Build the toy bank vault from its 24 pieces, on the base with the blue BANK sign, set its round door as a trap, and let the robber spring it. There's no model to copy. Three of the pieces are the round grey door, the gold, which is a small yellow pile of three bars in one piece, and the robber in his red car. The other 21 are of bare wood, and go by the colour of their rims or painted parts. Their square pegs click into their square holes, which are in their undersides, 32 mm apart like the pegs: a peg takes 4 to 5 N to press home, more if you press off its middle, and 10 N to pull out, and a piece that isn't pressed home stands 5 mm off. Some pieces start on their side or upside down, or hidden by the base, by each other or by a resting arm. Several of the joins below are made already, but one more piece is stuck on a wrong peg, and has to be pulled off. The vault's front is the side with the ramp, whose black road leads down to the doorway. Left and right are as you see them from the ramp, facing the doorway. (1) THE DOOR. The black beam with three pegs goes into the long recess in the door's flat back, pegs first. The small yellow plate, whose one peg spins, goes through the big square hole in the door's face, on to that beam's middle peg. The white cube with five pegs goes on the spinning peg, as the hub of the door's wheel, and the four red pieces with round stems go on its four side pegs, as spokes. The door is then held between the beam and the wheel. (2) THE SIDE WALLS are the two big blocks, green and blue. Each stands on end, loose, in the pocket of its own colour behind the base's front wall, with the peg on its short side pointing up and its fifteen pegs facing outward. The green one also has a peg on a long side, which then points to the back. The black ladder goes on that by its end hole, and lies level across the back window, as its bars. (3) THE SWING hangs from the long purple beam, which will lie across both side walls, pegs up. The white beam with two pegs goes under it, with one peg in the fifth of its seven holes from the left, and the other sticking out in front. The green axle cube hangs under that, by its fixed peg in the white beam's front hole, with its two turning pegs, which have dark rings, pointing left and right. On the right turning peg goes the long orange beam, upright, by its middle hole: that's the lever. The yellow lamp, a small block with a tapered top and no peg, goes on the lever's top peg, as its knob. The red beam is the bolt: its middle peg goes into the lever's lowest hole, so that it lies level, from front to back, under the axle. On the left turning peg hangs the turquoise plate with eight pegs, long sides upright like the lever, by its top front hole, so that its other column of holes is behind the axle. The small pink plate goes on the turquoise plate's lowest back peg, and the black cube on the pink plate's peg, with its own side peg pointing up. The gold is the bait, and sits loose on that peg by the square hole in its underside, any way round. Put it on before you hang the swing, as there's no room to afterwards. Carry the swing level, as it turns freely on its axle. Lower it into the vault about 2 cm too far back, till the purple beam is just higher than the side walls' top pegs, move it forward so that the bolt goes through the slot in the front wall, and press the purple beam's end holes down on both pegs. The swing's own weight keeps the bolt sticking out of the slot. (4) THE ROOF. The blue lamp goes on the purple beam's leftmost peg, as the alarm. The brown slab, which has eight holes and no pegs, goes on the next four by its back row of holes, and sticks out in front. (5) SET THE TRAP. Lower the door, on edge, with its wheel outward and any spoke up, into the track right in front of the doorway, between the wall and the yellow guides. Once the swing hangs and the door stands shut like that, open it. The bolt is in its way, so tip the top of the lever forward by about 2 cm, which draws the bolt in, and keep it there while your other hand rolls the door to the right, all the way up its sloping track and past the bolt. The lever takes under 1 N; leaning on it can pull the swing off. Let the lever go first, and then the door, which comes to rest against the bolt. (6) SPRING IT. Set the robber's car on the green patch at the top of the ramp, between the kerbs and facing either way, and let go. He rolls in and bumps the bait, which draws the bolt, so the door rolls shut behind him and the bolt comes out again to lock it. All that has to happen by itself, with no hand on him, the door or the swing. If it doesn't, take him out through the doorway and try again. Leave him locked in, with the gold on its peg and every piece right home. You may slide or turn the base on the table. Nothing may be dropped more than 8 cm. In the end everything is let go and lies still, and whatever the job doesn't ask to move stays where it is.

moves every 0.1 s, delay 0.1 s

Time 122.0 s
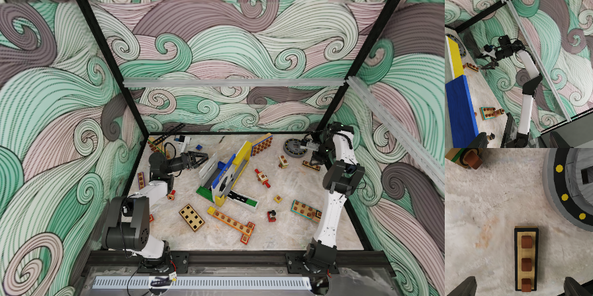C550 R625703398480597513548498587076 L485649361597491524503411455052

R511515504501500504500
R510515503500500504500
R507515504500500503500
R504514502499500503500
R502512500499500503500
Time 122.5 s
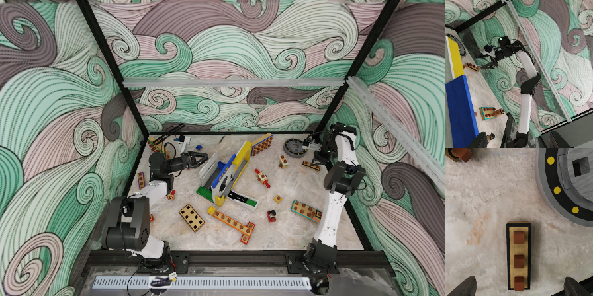C550 R628703399479597515549497587076 L485649361597491524503411455052

R502512500499500503500
R502512500499500503500
R502512500
R502512500
R503511501
R503510502
R503509502
R503509502
R503509502
R503509502
R503509502
R503509502
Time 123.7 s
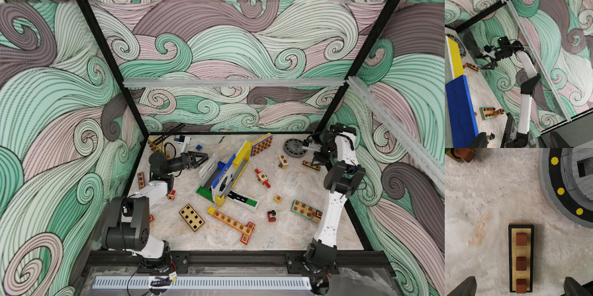C550 R627704398478596514548498587076 L485649361597491524503411455052

R503508501
R502505502
R502504502
R502504502
R502505501
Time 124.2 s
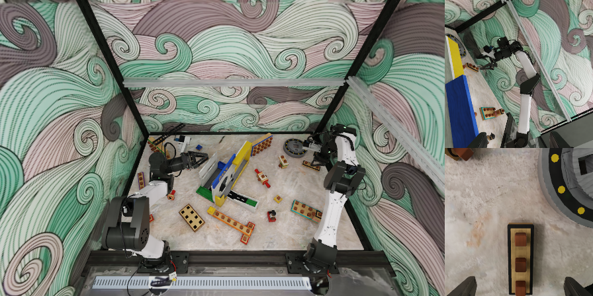C550 R628705398477596514549499587076 L485649361597491524503411455052

R502505501
R502505501
R501505501
R501505501
R501505501
R502505501
R501505501
R502505501
R501505501
R501505501
R501505501
R502505501
R501505501
R501505501
R501505501
R501505501
R500510502
R499515502
R497519503
R496517505
R497512508
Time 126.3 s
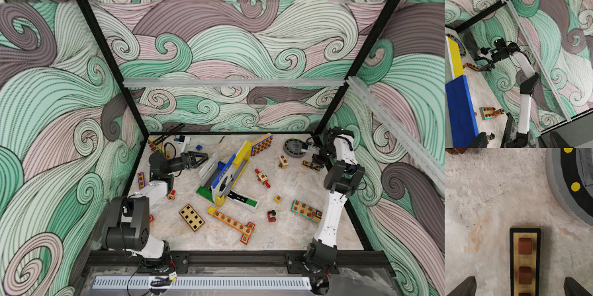C550 R627712397475596511548502587076 L485649361597491524503411455052

R498509508503500499500
R497506508503500499500
R497500509504500499500
R495501507
R494502506
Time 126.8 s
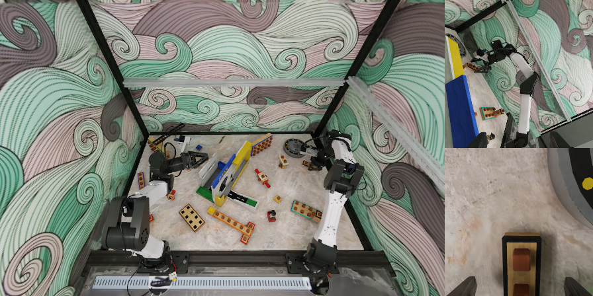C550 R627716398476596512548501588076 L485649361597491524503411455052

R495501505
R495499506
R496498506
R496497506
R496498506
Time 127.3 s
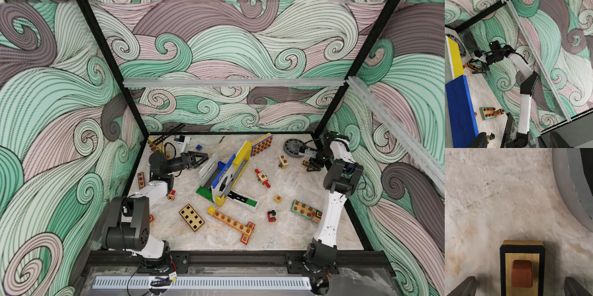C550 R627719399476596512548501588076 L485649361597491524503411455052

R496498505
R496498504
R496497503
R496498503
R496497503
R496498503
R496497503
R496498503
R496497503
R496497503
R496497502
R496497502
R496497502
R496497502
R496497502
R496497502
R496497502
R496498502
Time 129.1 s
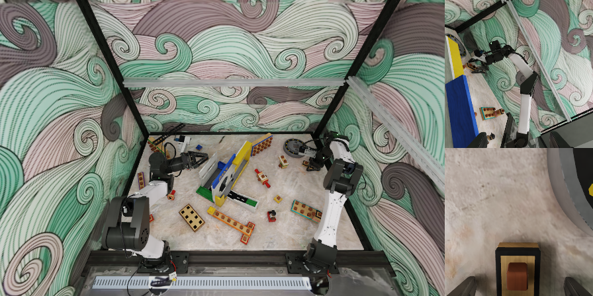C550 R627719399476596514548500588076 L485649361597491524503411455052

R496498502
R496498502
R496497502
R496497502
R496498502
R496497502
R496498502
R496498502
R496498502
R496498502
R496498502500500500460
R497498502500500500460
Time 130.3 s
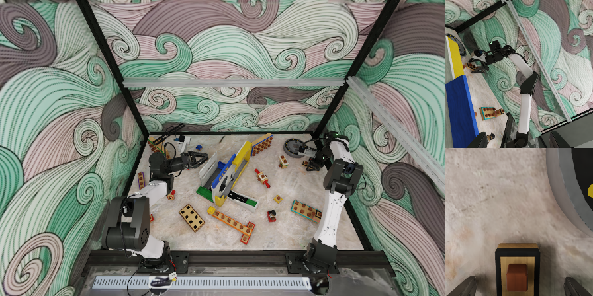C550 R626719400476596514549500587067 L485649361597491524503411455052

R499498501500500500460
R503498500500500499464
R504498499500501499470
R504498499500501500470
R505498499500501500470
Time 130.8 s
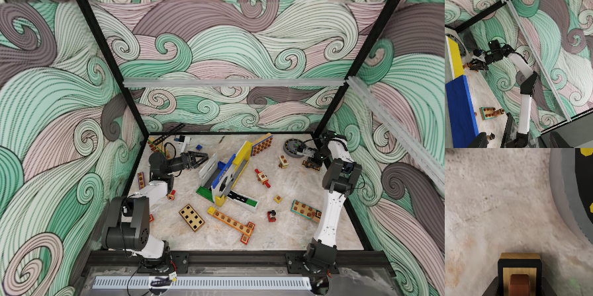C550 R624719400476596514548500588031 L485649361597491524503411455052

R504498499
R504498499
R504498499
R504498499
R504498499
R504498499
R504498499
R504498499
R504498499
R504498499
R503498499
R502498500
R502498500
R502498500
R502498500
R502498500
R502498500
R502498500
hold
R501501498
R501501499
R501501499
R501493499
R501484499
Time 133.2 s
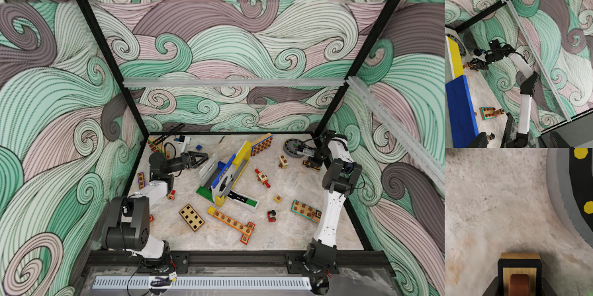C550 R625718401476596514548499588031 L485649361597491524503411455052

R499475499500503500490
R495473496499507500490
R489479491496513500490
R486477490497518500490
R483476488499522498490
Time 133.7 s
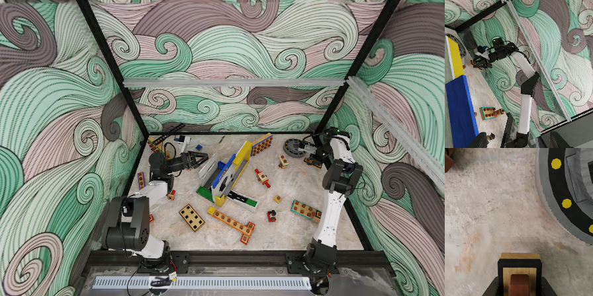C550 R624712400476596515555501584031 L485649361597491524503411455052

R482479489501524497490
R484484489503526496490
R487488491504527496490
R490493491505527496490
R491494492506525496490
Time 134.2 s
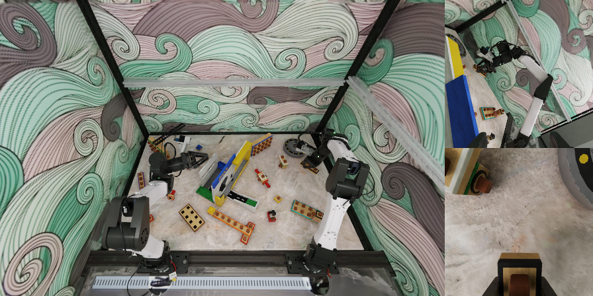C550 R615707389481597515578506562031 L485649361597491524503411455052

R492497492506523496490
R493498493507521497490
R495500495507518497490
R496502495507516497490
R498506499507513497490
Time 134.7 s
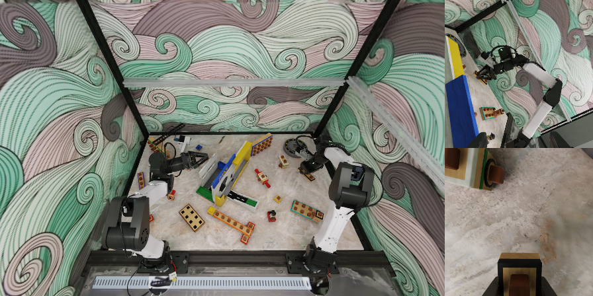C550 R610709381485597519590505544031 L485649361597491524503411455052

R499509501507510497490
R502510506506507496490
R503509509506504496490
R503504511506502496490
R503504509505501496490
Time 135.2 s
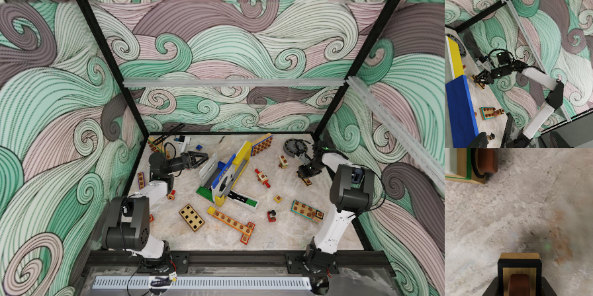C550 R609714379488597523594504534031 L485649361597491524503411455052

R503505507504500496490
R502507505503500497490
R502508504502500497490
R501508504502500497490
R501509504502500497490
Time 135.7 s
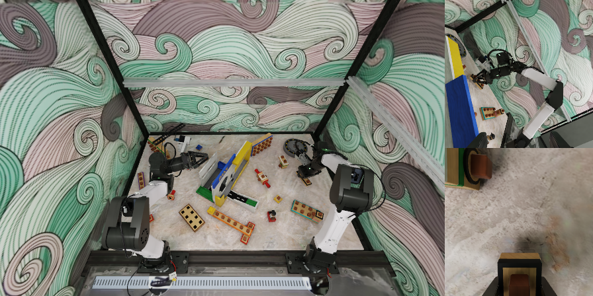C550 R609715380489596525594503534031 L485649361597491524503411455052

R501511503501500497490
R501512503
R502511503
R501511502
R501510501
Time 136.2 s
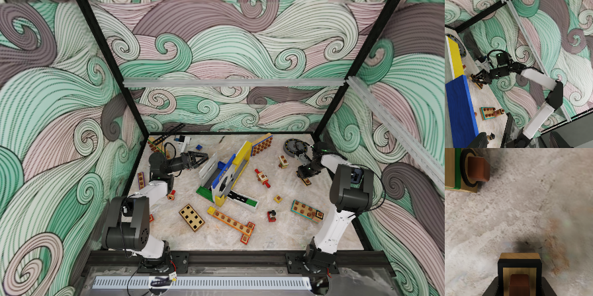C550 R609716381489596526594502533031 L485649361597491524503411455052

R501510501
R501510501
R501510501
R501510501
R501510501
R501510501
R501508501
R501506501
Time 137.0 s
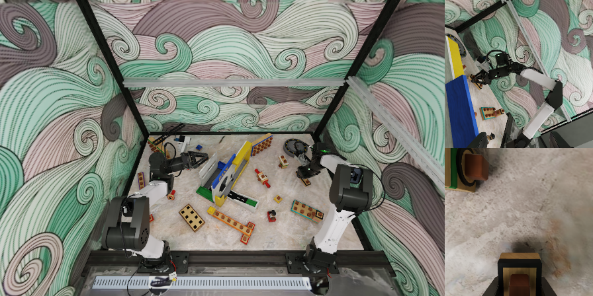C550 R609717381490596526594501534031 L485649361597491524503411455052

R501506501
R501506501
R501506501
R501506501
R501506501
R501505500
R500504500
hold
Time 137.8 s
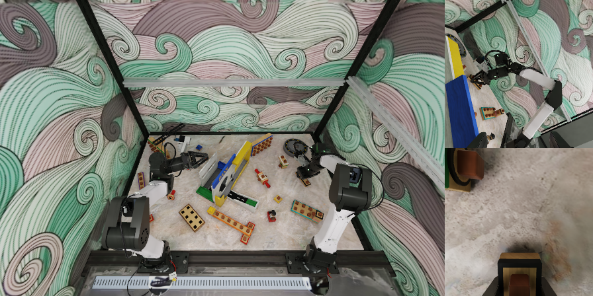C550 R610718381491596526594500534031 L485649361597491524503411455052

hold
hold
R500500500500500500524
R500500500500500500524
R500500500500500500521
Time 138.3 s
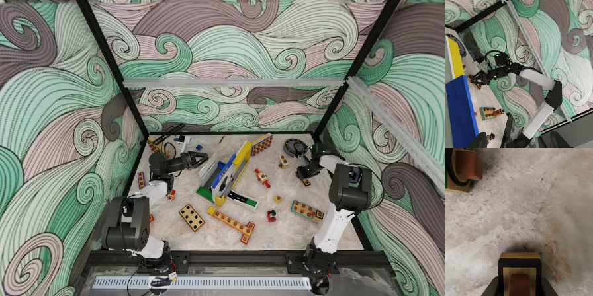C550 R610719381491596526594500534042 L485649361597491524503411455052

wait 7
R502492497
R503484495
R504471492
R505458491
R497446484503498499522
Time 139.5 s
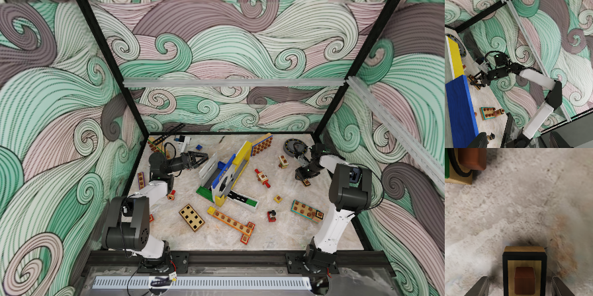C550 R609717379490597522594502534053 L485649361597491524503411455052

R489440478504495499522
R479452469503493499512
R471470462500491500500
R466486459498489500500
R467491461498489500500
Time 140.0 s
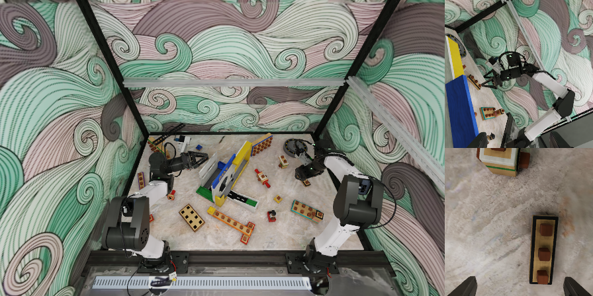C550 R603703371490596526592499539075 L485649361597491524503411455052

R468489465501489500500
R471487470502490500500
R471487470502490500500
R470488470502491500500
R476491474502493500500
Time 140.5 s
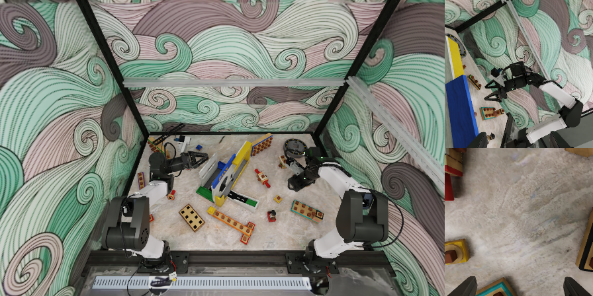C550 R590702358487597522586500551075 L485649361597491524503411455052

R476492474502493500500
R477493475501494500500
R482493480501495500500
R484494482502496501500
R486495484502497501500
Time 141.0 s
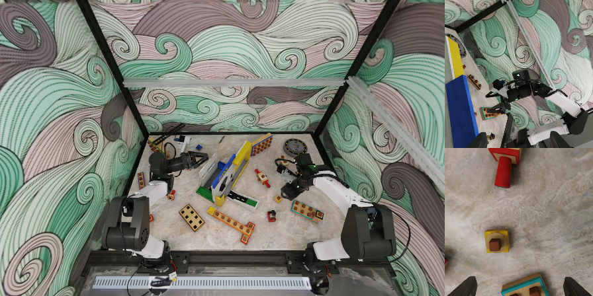C550 R579702348484597520580500560075 L485649361597491524503411455052

R486496484501497500500
R489499491
R493502496
R496504498503500500500
R497500501504500501500
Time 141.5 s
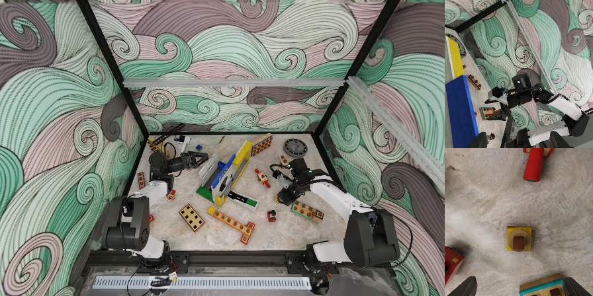C550 R574705343484597518577501564075 L485649361597491524503411455052

R498500504504500501500
R498499505504501501500
R497501505504500501500
R497503505
R498503504
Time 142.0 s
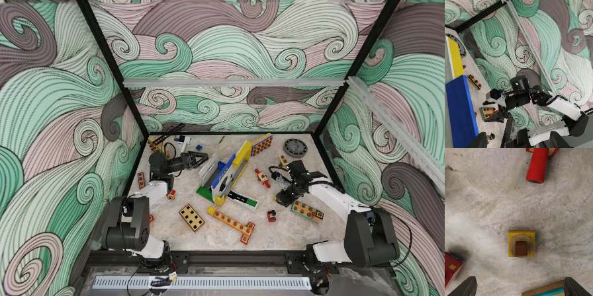C550 R574707343483597519577501564075 L485649361597491524503411455052

R499500504
R500499503
R500497502
R500497502
R500498501
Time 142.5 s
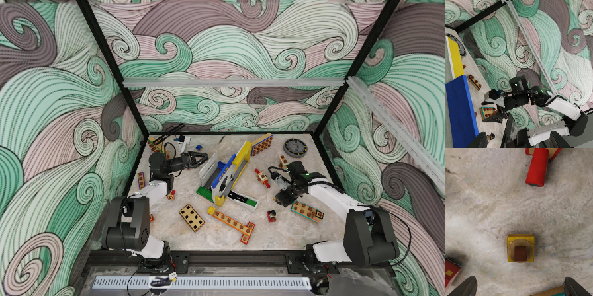C550 R573708344483596521577500564075 L485649361597491524503411455052

R500498501
R500498501
R500498501
R500498501
R500498501
R500498501
R500498500
R500498500
R499503502
R498508503
R498512504
R497515504
R497516505
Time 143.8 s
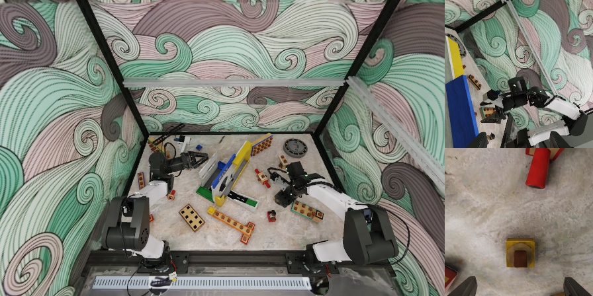C550 R573711345483596521577500564075 L485649361597491524503411455052

R497515506
R497513506
R498508506
R498506505
R498507504
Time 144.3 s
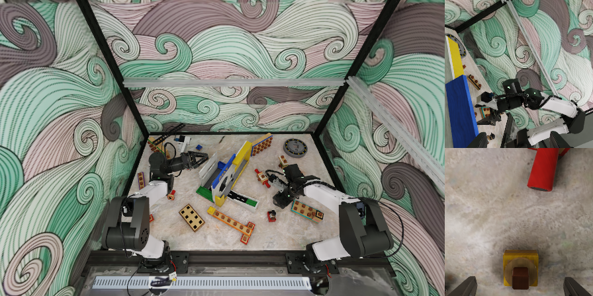C550 R572715346483596521577500564075 L485649361597491524503411455052

R498508503
R498509502
R498507503
R499506503
R499505502
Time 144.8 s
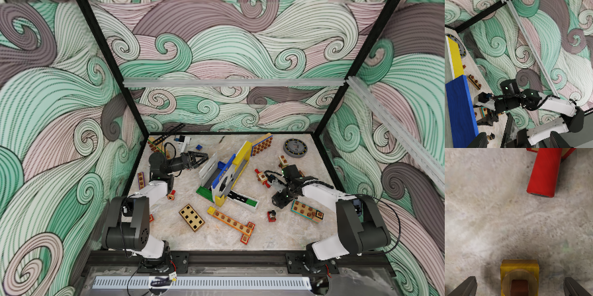C550 R571717347483596521577500564075 L485649361597491524503411455052

R500504501
R500503500
R500502500
R500502500
R500502500
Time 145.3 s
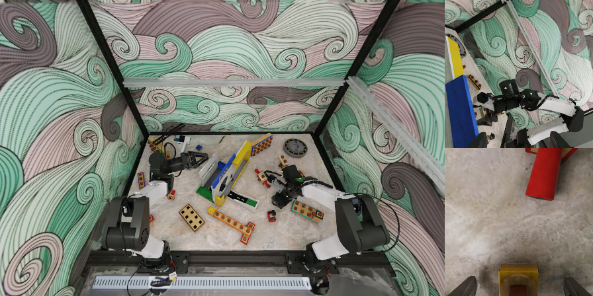C550 R571718347483596522577499564075 L485649361597491524503411455052

hold
hold
hold
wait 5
R500500500500500500460
R500500500500500500460
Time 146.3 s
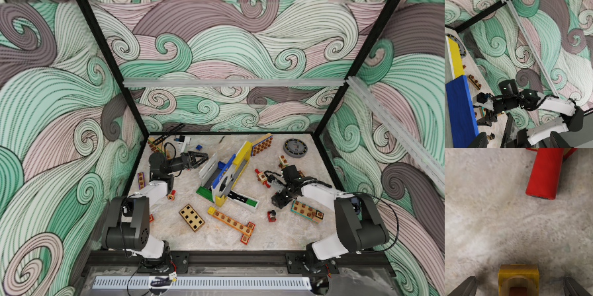C550 R571719347483596521577500564057 L485649361597491524503411455052

R500500500500500500460
R500499500500500500464
R500500500500500500470
R500500500500500500471
R500499500500500500471
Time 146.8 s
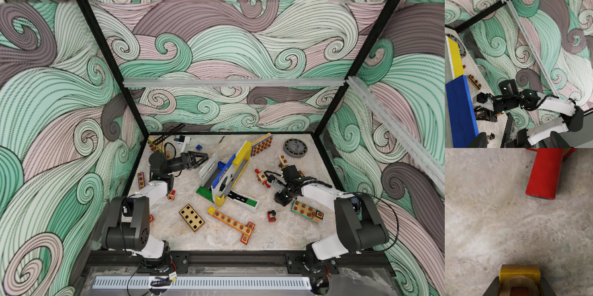C550 R571719347483596521577500564030 L485649361597491524503411455052

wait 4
R500492500
R500484500
R501470501
R502458503
R512457510502504500490
R523464515500506500490
R528476514498507500490
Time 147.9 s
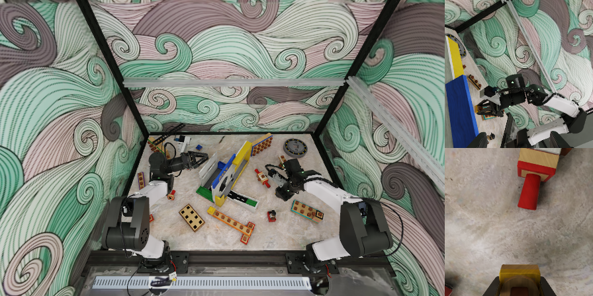C550 R572708350483596524578499562030 L485649361597491524503411455052

R532485516497507500490
R531493517497506500490
R532495520497507500490
R532494524498507501490
R532493526499507501490
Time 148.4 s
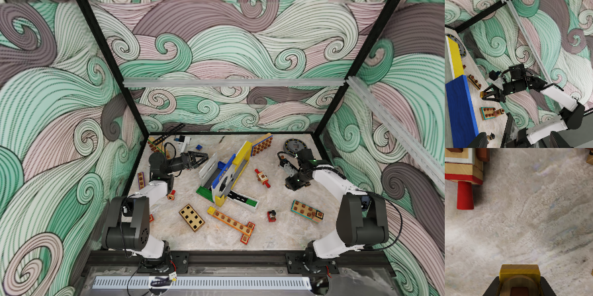C550 R585703359488596524586499551030 L485649361597491524503411455052

R528494522500505501490
R528495521500505502490
R528496522499505502490
R521496517499504502490
R519497516500504502490
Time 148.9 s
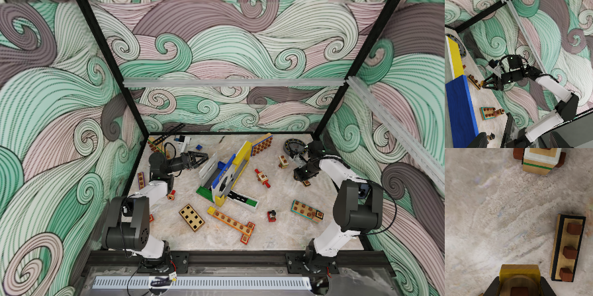C550 R598702370491596525591498541030 L485649361597491524503411455052

R518498513499503502490
R515498511500502502490
R516500511500503502490
R514501508500502502490
R512500509
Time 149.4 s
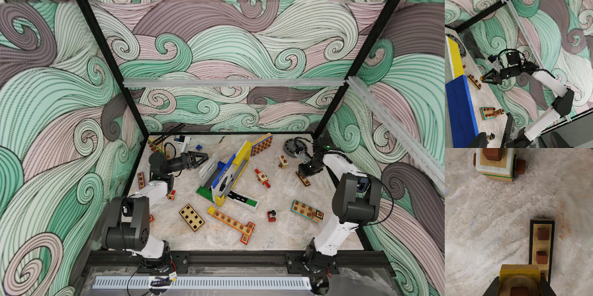C550 R606702375492596526594498535030 L485649361597491524503411455052

R510503507500501502490
R507505504
R505504503
R504504503
R504505504
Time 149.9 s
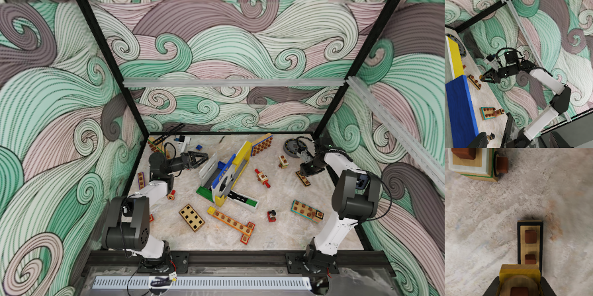C550 R608704376492597524594499533030 L485649361597491524503411455052

R503505503
R503508502
R503510500
R503510499
R502508499
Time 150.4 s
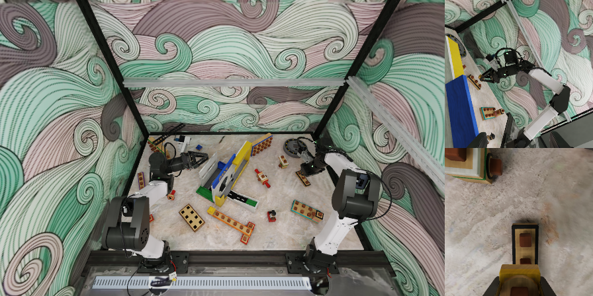C550 R610706377493596526594499533030 L485649361597491524503411455052

R501505500
R500504500
R500504499
R500504499
R500504499
R500504499
R500504498
R500503499
R500503499
R500503499
R500503498
R500503499
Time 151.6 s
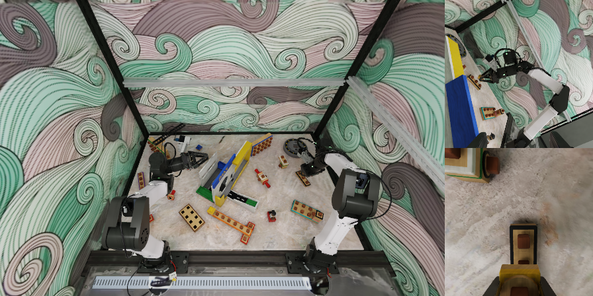C550 R610707377493596526594498533030 L485649361597491524503411455052

R500503498
R499503499
R500503499
R500503499
R500503499
R500503499
R500503499
R500503499
R500502499
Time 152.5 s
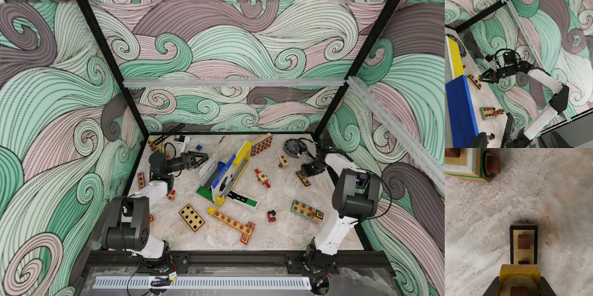C550 R610707377491596526594500533030 L485649361597491524503411455052

hold
hold
R500503499
R501504499
R503506499
R504506499501500500490
